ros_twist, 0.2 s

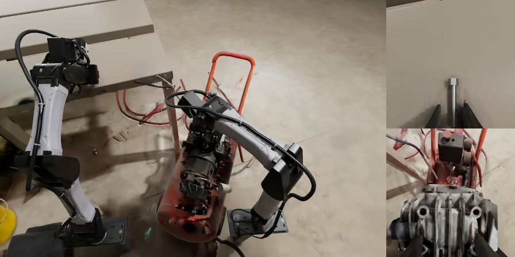R 318 -129 678, 48 -15 -86, -27 -96 1, 57. L 489 290 811, 75 -3 -66, -4 -100 0, 23. Camera -150 -43 1363, 56 -4 -83, -6 -100 0

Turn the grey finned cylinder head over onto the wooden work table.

right_twist: {linear: {x: 0.002, y: 0.002, z: -0.025}, angular: {x: -0.05, y: 0.07, z: 0.00}}
right_gripper: {position: 0.057}
left_twist: {linear: {x: 0.000, y: 0.000, z: 0.000}, angular: {x: 0.00, y: 0.00, z: 0.00}}
left_gripper: {position: 0.023}
